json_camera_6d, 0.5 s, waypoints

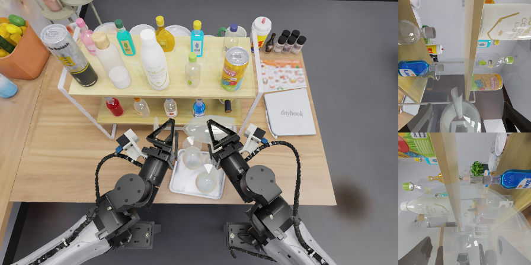R 29 -4 556, -52 -79 34, -1 40 92, 76. L -67 -7 547, 36 -87 34, -1 -36 -93, 77. Camera 828, 2 -38 -93
{"right": {"position": [0.029, -0.004, 0.556], "rotation": [0.857, -0.469, 0.214, -0.008, 0.403, 0.915], "gripper": 0.076}, "left": {"position": [-0.067, -0.007, 0.547], "rotation": [-0.933, -0.334, 0.137, -0.007, -0.363, -0.932], "gripper": 0.077}}

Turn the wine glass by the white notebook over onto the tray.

{"right": {"position": [0.030, -0.005, 0.551], "rotation": [0.857, -0.470, 0.211, -0.009, 0.394, 0.919], "gripper": 0.069}, "left": {"position": [-0.065, -0.006, 0.551], "rotation": [-0.928, -0.349, 0.128, 0.020, -0.390, -0.920], "gripper": 0.056}}
